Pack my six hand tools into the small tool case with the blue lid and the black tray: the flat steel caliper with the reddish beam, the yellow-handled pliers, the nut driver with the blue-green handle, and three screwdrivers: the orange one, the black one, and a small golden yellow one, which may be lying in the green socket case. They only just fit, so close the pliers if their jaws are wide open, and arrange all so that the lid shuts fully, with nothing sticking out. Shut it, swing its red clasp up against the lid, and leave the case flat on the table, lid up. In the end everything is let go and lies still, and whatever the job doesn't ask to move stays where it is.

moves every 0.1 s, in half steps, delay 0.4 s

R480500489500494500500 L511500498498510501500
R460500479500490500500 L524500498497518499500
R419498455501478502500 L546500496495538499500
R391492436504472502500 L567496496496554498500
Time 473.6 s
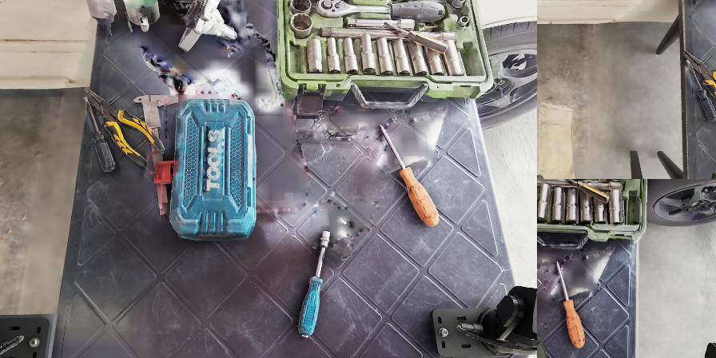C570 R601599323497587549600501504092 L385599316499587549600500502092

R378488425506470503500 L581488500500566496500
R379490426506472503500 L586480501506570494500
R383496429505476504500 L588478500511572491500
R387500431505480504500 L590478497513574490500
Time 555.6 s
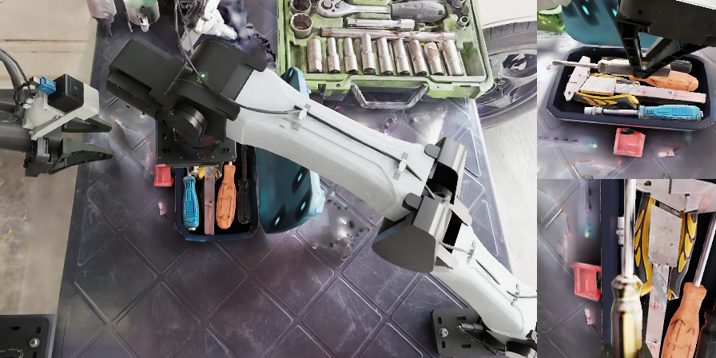C570 R474652315484597516598515509014 L447639314580558512516499401039

R502518499
R502534496498500497490
R515552489495500491490
R512546489497500495490
R512540489
R510520490
R505498493
R508490491
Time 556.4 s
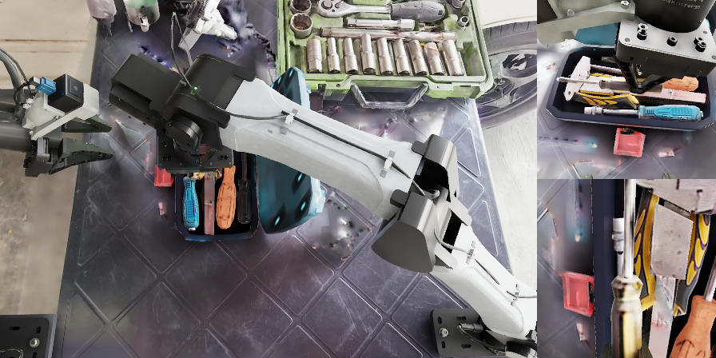C570 R474661315486598515599513509014 L447639314580558512516499401039

R505484493
R504484491
R504484491
R505484493
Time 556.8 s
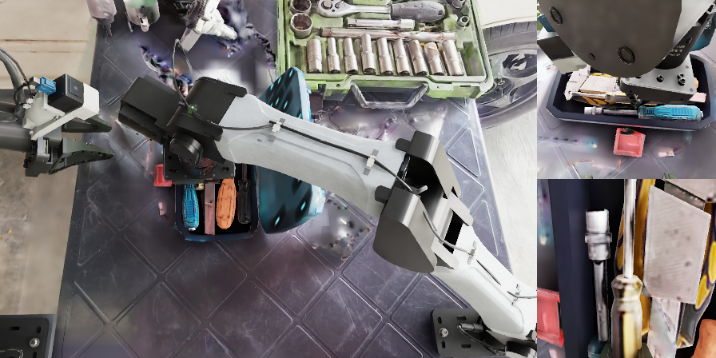C570 R475670315488598514599511509014 L447639314580558512516499401039

R505484493
R504484491
R502484492
R501480495
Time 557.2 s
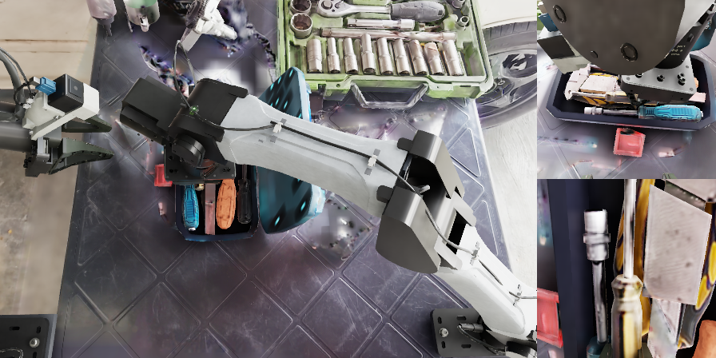C570 R475670315487598514599511509014 L447639314580558512516499401039

R498480497
R496482498
R497488499
R499494498
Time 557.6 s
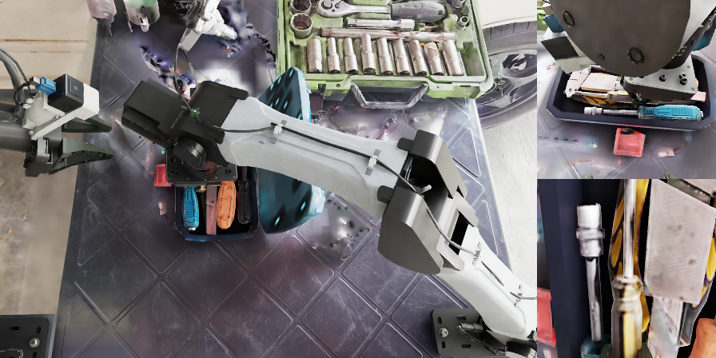C570 R476670314488598514599511509014 L447639314580558512516499401039

R499496498
R499496498
hold
hold
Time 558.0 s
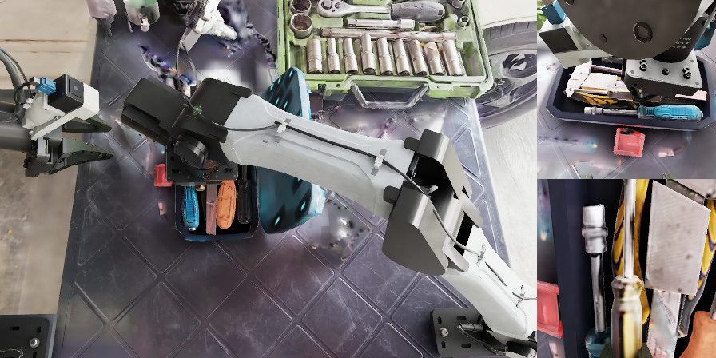C570 R475668314487598515599512509014 L447639314580558512516499401039

hold
R499500498500498500514
R499500498500498500507
R499500498500498500505
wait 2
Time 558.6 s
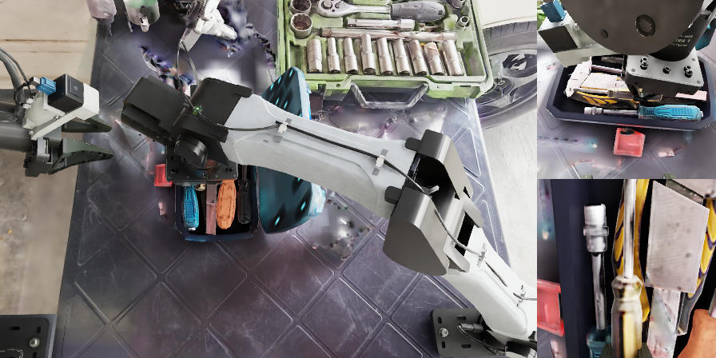C570 R475668314487598515599512509015 L447639314580558512516499401039

hold
hold
R501490497502500499500
R504478495504500500500
